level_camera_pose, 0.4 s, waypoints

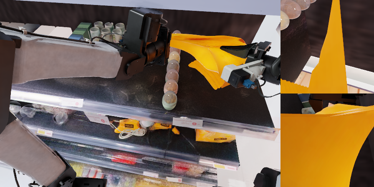R 214 294 385, -73 12 67, 4 -97 22, 36. L 75 312 491, 47 31 83, 5 -94 32, 28. Camera 549, -2 76 65, 100 2 0
R554573346427512567504403522036 L519578373547531583505406532028

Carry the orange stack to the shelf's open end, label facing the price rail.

R561586350432514572512405529000 L528594379549545574518411542000
